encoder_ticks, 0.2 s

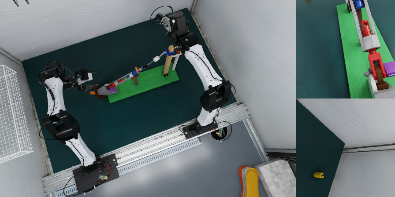R joints 5 105 102 -34 23 -48, 522 -325 283, 77 -33 -55, 29 -59 76, 16. L joints 0 129 114 -81 63 111, 424 157 168, -4 -90 -44, -96 15 -22, 63. Camera 9 12 1093, 23 -8 -97, -34 -94 0
2101,3243,3213,1659,2307,1498,16,2051,3518,3349,1123,2769,3308,63

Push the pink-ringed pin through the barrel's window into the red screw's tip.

2146,3199,3216,1737,2368,1559,0,2050,3521,3346,1098,2783,3311,64
